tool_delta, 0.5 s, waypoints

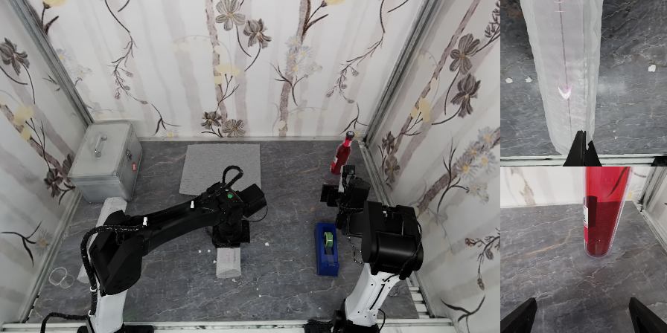R 318 828 582, 3 47 88, 100 3 -5, 89. L -43 797 349, 3 100 -1, 100 -3 4, 2. Camera 891, 1 78 63, 100 -1 0

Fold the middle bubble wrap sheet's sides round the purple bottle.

R547521515506529495505 L502506508504501500498
